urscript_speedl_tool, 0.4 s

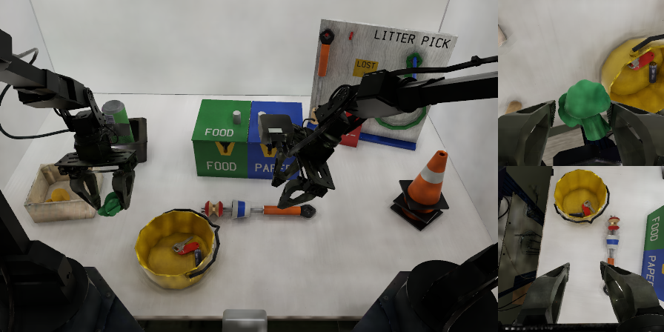R 54 525 467, -50 86 -7, -11 1 99, 47. L -274 578 488, 13 95 -29, 97 -18 -14, 55. Camera 697, 0 70 72, 100 0 0

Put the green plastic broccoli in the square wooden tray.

speedl(in_tool([0.000, 0.000, 0.000, 0.00, 0.00, 0.00]), a=5) # right
rq_move(72) # right
speedl(in_tool([0.063, -0.124, -0.047, -0.17, 0.11, -0.64]), a=5) # left
rq_move(61) # left
